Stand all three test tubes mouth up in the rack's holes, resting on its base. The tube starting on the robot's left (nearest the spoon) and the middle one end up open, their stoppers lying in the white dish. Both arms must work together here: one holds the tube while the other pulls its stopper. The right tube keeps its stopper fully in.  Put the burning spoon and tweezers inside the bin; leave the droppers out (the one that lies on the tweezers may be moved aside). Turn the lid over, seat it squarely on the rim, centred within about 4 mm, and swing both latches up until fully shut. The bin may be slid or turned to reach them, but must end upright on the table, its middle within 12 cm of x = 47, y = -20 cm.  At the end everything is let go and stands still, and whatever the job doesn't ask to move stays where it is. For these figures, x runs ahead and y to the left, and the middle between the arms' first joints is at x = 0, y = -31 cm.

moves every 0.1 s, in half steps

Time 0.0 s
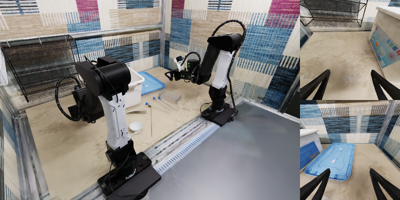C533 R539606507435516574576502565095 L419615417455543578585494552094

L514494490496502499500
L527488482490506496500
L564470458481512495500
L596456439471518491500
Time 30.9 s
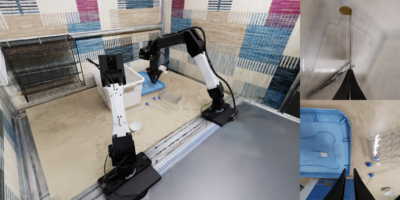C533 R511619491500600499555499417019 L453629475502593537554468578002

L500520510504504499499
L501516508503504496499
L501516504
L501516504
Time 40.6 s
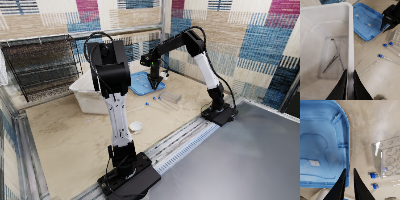C533 R511630491498600500556502417019 L457597443504574567599508485015

R501532504 L498514461493534507490
R504534501497502493500 L507514471493524507490
R506530499497502493500 L506512477493514505490
R504522499 L503512480493508505490
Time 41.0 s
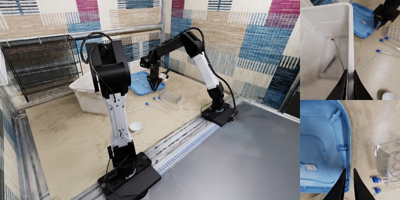C533 R511634491499600499556500417019 L457597441510574567596509475015

R502508500 L501512482493504505490
L501512482493504505490
L501512482493502503490
L501512484493500503490
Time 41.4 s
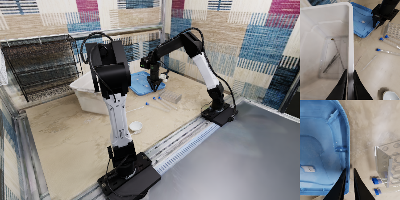C533 R511635491500600499556499417019 L457597440510574567596511473015

R500500502500500500481 L500512488494500501490
R500500502500500500481 L500510490494498499490
R502500500500500500494 L499510492494498499490
L499510492494498499490
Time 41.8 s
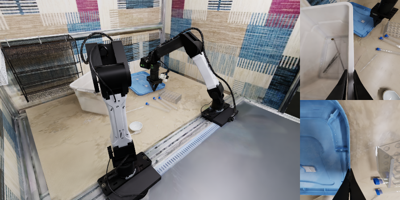C533 R511635492499600500555500416001 L457597440510574566595512472015

L499508494
L499508494
L499508494496498499527
L499508494496498499527
L500504498498498498520
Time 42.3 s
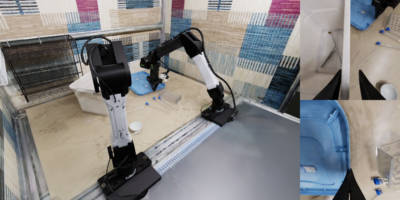C533 R511635492499600500555500416000 L457602435509580559596509473040

L498476524512500500500
L497470530514500498500
L497470528514500498500
L497472528514500498500
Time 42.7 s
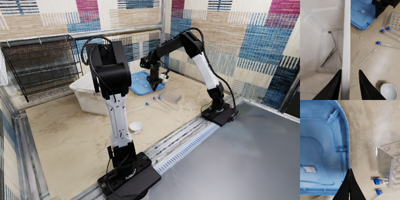C533 R511635492499600500555500416001 L457601435509580560596509473040

L498474526514500498500
R503484496 L501458520512502500500
R503468496 L504444513508502499500
R503454496 L505436505
